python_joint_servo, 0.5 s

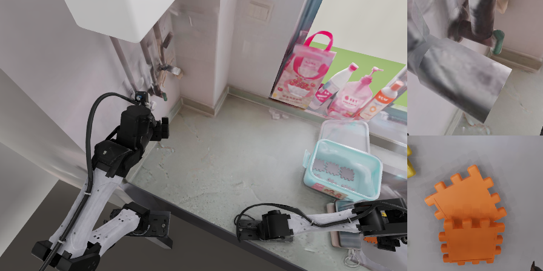R joints -87 158 119 -49 1 11, 27 -732 -141, -1 -4 -100, -99 14 1, 84. L joints -22 53 66 -49 -18 -12, 277 177 303, 84 0 -55, 0 -100 0, 92. Camera -139 -15 928, 50 2 -86, 4 -100 0
right.servo_j([-1.510, 2.765, 2.079, -0.854, 0.025, 0.200])
right.gripper.move(0.084)
left.servo_j([-0.388, 0.928, 1.153, -0.847, -0.317, -0.210])
left.gripper.move(0.092)

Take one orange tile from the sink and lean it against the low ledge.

right.servo_j([-1.508, 2.838, 2.119, -0.829, 0.024, 0.200])
right.gripper.move(0.085)
